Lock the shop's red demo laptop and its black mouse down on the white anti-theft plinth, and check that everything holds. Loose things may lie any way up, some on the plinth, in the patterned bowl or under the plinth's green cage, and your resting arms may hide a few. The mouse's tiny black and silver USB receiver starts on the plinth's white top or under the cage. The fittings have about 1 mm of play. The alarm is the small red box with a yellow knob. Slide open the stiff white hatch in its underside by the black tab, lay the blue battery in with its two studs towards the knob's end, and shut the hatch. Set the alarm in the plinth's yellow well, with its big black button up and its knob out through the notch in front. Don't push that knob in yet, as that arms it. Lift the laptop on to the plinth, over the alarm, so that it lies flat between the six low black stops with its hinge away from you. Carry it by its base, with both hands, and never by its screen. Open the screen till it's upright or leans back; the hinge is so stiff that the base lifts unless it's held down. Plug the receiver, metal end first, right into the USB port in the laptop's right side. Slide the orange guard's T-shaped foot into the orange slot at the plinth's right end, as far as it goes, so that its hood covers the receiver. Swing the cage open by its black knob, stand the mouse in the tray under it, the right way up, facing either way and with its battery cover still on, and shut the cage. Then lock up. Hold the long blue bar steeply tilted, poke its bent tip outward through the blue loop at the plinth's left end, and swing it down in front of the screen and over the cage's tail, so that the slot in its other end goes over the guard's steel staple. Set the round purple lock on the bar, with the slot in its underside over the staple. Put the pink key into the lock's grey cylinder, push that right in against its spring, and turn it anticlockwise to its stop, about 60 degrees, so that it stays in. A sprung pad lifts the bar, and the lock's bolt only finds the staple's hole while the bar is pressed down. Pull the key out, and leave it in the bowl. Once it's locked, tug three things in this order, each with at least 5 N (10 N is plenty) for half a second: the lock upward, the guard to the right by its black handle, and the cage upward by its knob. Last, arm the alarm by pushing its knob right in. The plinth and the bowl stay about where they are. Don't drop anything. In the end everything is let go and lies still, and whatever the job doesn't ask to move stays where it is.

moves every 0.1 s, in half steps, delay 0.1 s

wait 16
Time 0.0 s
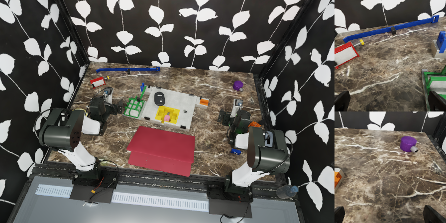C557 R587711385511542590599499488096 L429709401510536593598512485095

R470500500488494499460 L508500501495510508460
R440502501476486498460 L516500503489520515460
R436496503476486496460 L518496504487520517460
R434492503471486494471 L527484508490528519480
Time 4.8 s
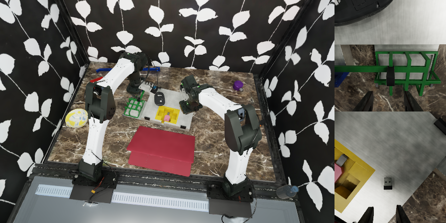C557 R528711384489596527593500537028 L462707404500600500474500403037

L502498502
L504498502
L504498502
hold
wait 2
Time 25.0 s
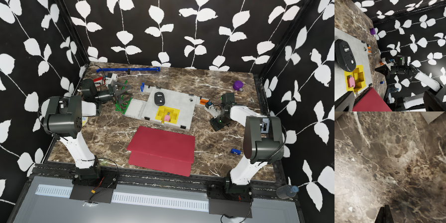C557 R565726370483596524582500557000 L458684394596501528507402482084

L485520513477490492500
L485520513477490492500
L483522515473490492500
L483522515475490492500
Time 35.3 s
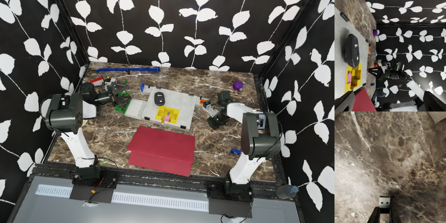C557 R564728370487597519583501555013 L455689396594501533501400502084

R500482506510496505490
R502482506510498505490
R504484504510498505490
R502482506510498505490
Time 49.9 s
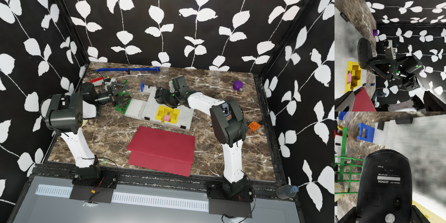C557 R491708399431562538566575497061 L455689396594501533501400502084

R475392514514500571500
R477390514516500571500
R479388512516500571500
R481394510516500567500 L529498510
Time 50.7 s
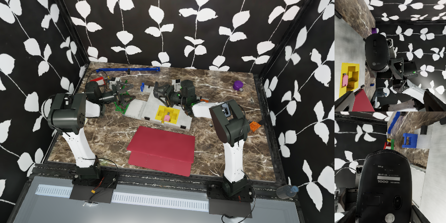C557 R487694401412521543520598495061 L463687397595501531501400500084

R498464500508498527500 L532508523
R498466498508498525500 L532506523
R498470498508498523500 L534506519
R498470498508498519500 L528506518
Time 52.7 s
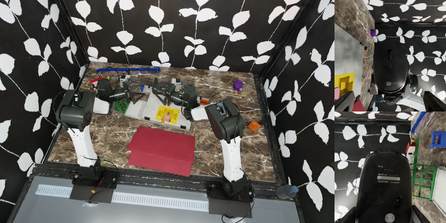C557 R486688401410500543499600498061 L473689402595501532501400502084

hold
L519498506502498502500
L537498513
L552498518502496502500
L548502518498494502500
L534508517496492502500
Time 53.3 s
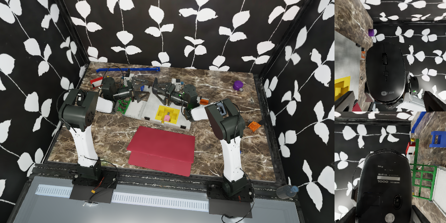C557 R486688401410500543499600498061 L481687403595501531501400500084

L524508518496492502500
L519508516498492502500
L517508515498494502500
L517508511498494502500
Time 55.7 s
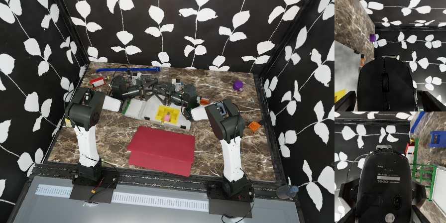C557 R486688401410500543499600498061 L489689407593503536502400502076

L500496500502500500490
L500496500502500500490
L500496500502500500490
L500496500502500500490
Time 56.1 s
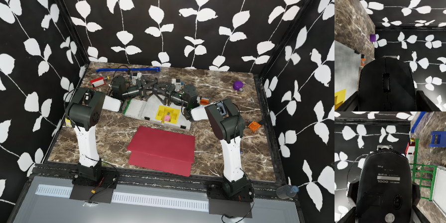C557 R486688401410500543499600498061 L489689407593503536503400503061

L500494500502500500490
L500496500502500500495
L500494500502500500495
L500496500502500500495
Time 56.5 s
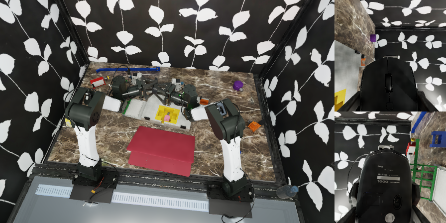C557 R486688401410500543499600498061 L489689407593503536503400503061

L500496500502500500505
L500496500
L500496500
L500496500
L500496500
L500496500
L500496500
L500496500
L500496500
L500496500
L500496500
hold
R500502500500500498514
R500502500498500498514
R500500500500500500510
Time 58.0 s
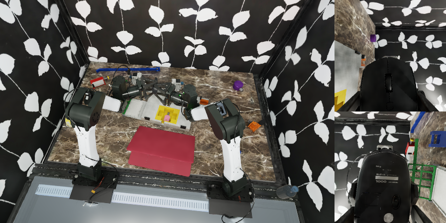C557 R486689401410502543500600496074 L489689407593503536503400501061

R500492500
R500488500
R500488500
R527492488504500500500 L486502495499502506500
R554494475504500498500 L469506493499502514500
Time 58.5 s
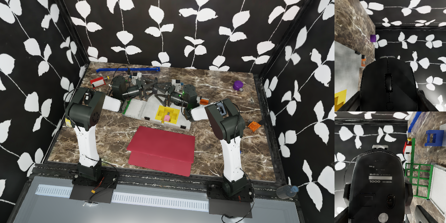C557 R486690401410502543500600496075 L489689407593504536503400501061

R577496466502500496500 L457510488500504522500
R562484473 L459502489501502518500
R538480473501496484500 L463512485502506528500
R520482470498490472500 L472536480497512538500
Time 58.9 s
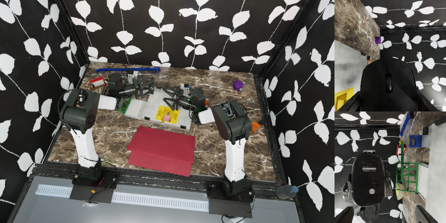C557 R499694398412507546504600492075 L482687408592511538513401497061

R507496463493488458495 L472550478494514549500
R499512464486488453495 L468550477494514555500
R498530472482488447490 L461556471493514557500
R498534476479490446490 L459562469491512559500
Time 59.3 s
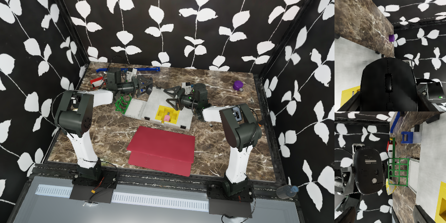C557 R500694394413527541524596489067 L480690408589531534535407493061

R500534474479492446490 L459566465489512559500
R502530470479492444490 L459566461489512561500
R506528469479494444490 L457562461491512561500
R507524469479494444490 L457558463491512561500
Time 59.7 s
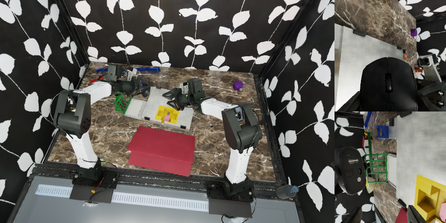C557 R499699393421552534548586482052 L475695407579554531559420489061

R511530469479494444490 L455558464491510561500
R513540467477494442490 L457556463491512561500
R513552467473494440493 L457560461489512561500
R517560464471496438500 L455558464489510561500
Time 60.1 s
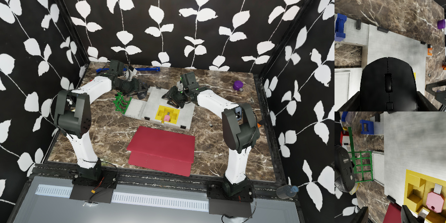C557 R499701392435571528568570479038 L470699405562572530578439484061

R519558462471496438500 L453560466489510561500
R523550462473496438500 L451564466489508561500
R523546462473496438500 L449566466487508561500
R525544462473496438500 L447568468487508561500
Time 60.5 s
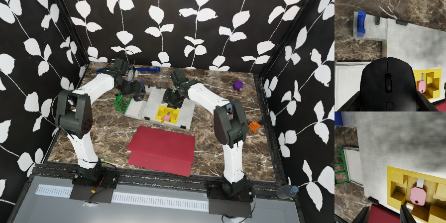C557 R498707390456588519584548475038 L465702404542585530590463479061

R527542460473496438500 L447568470487508563500
R531542457473496438500 L447568470487508563500
R533534457475498446500 L455572470486506551500
R533526459478498456500 L462572473487502537500
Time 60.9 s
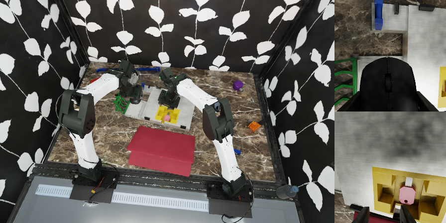C557 R498712388478597510594524474038 L461708402521593530596487474061

R533516463481500463500 L468570475486500527500
R528508470486500471500 L472572472486500521500
R522506474488500475500 L478570472483500517500
R518506474490500479500 L482568471483500513500
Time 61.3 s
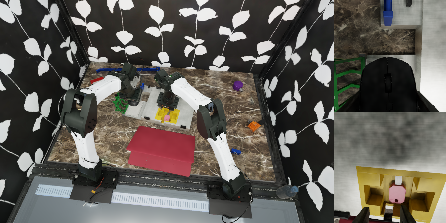C557 R500714387489599505596512474038 L459712403513594531596495474061

R516508475490500481500 L484564471483500513500
R514508477490500481500 L483562469483500511500
R512506479490500481500 L483564469483500513500
R510506481491500485500 L485558467483500511500
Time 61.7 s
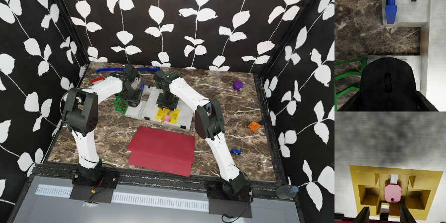C557 R501715386493600504596507475038 L458715403511594532597497474061

R512504477491502487500 L485554467483500511500
R514502477493502489500 L487548467483500509500
R512500481493502489500 L487546469483500509500
R510502481495502488500 L485546467483500509500
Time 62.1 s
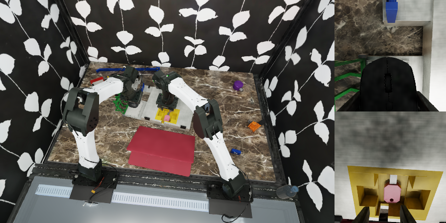C557 R501715385496600502597505475038 L458715403510594532597498474061

R509500483495502490500 L485546467483500509500
R505502488496502494500 L487540469485500507500
R503502494 L490526477488500505500
L495510486494500502500
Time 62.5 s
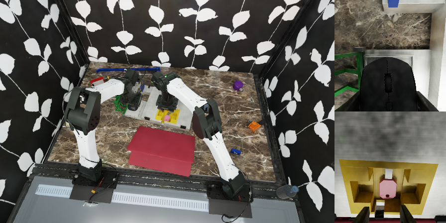C557 R502715383500600500597500475038 L457721400507596526597500474061

L498500494
hold
R500500504
hold
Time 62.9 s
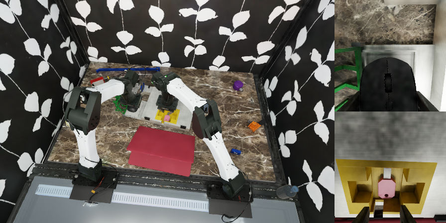C557 R502715383500600500597500474038 L456721399507597525597500474061

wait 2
R502508504 L500504500
R504516504 L500510502498500500500
R506524503 L500516502
R508532501 L500518506498498502500
R506530501 L500520506
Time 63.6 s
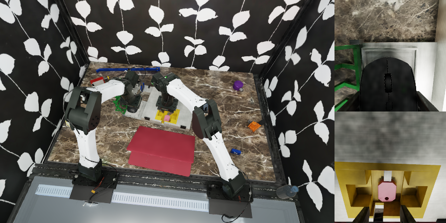C557 R502719383500600499597499474038 L456723398506597523597500474061

R504526506 L501518508
R502526506 L503516510
R502524506 L503514510
R504516504 L503514508
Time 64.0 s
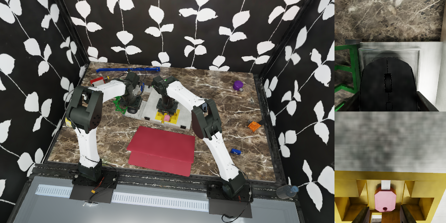C557 R502723383500600499597499474038 L456725399505597523597501474061

R504514504 L502512506
R504514504 L502508506
R504516504 L502506506
R506512501 L500504506
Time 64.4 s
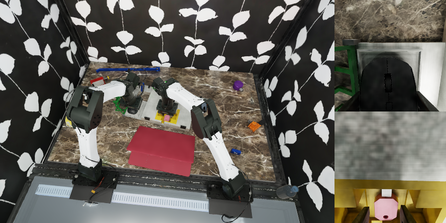C557 R502726383500600499597500474038 L456726399505597523597501474061

R504512502 L500504506
R506514501 L500504506
R506514500 L500504504
R506510500
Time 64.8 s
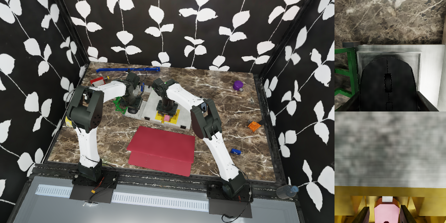C557 R502727383500600500597500474038 L456726399505597524597501474061

R506506500
R506504500
R506504500
R508504497
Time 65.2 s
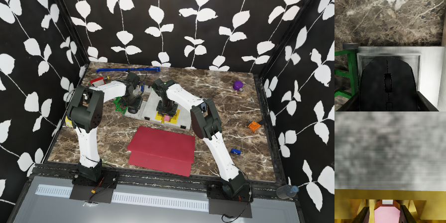C557 R502728384499600500597501474038 L456726400506597524597501474061

R506504498
R504502500
R500496500
R500494500
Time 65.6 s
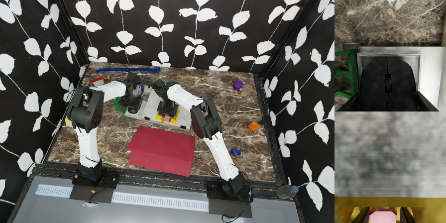C557 R503729383500600500597500474038 L456726400506597524597501474061

R500494500
R500496500
R500496500
R500496500
R498496500
R500496500
R500496500
R500496500500500500495 L500500500500502500514
R498496500500500500495 L500500500500502500505
R498496500500500500490
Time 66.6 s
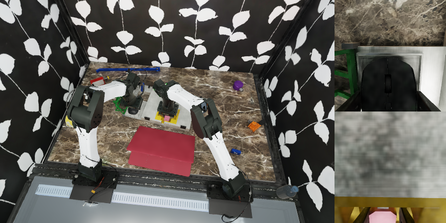C557 R503729383500600500597500474033 L456726400505597524597501475069

R498496498500500500490
R498496498500500500490
R498496498500500500490
R498496498500500500495
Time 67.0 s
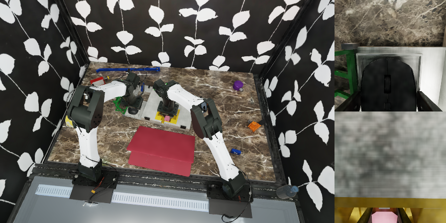C557 R503729383500600500597500474029 L456726400505597524597501475066

R498496500500500500495
R498488500500500500495 L500468494
R496480500500500502505 L499440492
R496472502 L497412492
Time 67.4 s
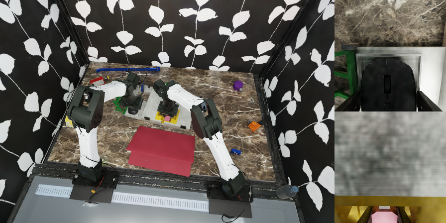C557 R504728383501600499597499474030 L456726399505597522597501474066

R496470502 L504386506504500498528
R496466502 L514366527510498495528
R496464502 L521364534512498495516
R512438495502496502500 L527362540508498497500
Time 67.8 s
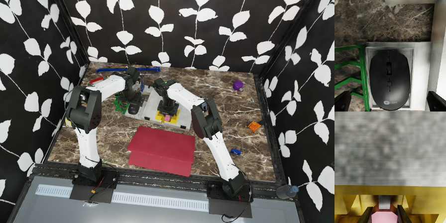C557 R504726383501600498597499474030 L457713402505597522596501474093

R527414488502492502500 L532366546
R552424474502488502500 L518388553506492500500
R573444466504484502500 L496422548506486501500
R583476461502482500500 L475448536502482504500
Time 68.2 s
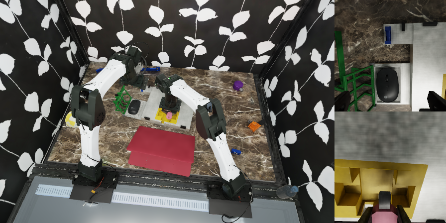C557 R510715379500600499598499478029 L462694412507595530596501474094

R578496469502480502500 L461462537510476505500
R570504478506476503500 L446470547518472503500
R566502478506476503500 L440476545524470502500
R566498478508476503500 L438478551530470502500
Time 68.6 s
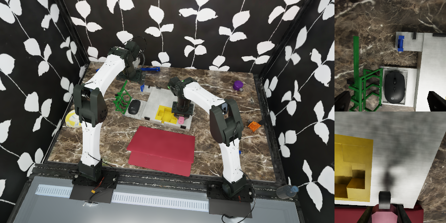C557 R524715371502600496599498487030 L455693417500595531598505483094

R567498480508476505500 L438472555538470499500
R566502478508476503500 L442456557544472498500
R568508478506476503500 L441442563550472496500
R570512476506474501500 L439434569552470496500
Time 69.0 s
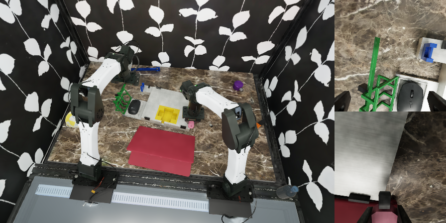C557 R536714365501600497600499496030 L446699421493592538599510495094

R568512476506474501500 L441438569552472496500
R570514476506474501500 L439442567550470498500
R570516476508474501500 L439444565550470498500
R570520476506476501500 L439440565550472498500
